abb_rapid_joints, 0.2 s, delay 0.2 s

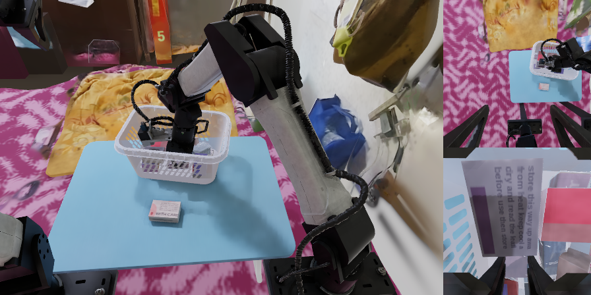R joints 32 140 95 -39 -9 -49, 380 39 26, 1 19 -98, 99 -15 -2, 30. L joints 11 78 97 -85 6 12, 273 266 404, 43 -3 -90, -3 -100 1, 94. Camera -166 -11 576, 73 -10 -67, -9 -99 5
T_ROB_R: MoveAbsJ [32.2,140.0,95.2,-38.8,-9.1,-48.8], vmax, fine, tool0;
T_ROB_R: g_MoveTo 29.9;
T_ROB_L: MoveAbsJ [11.5,77.7,97.3,-84.9,6.4,11.8], vmax, fine, tool0;
T_ROB_L: g_MoveTo 93.6;

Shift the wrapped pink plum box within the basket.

T_ROB_R: MoveAbsJ [32.4,139.7,94.6,-38.2,-8.2,-48.0], vmax, fine, tool0;
T_ROB_R: g_MoveTo 28.8;
T_ROB_L: g_MoveTo 93.5;
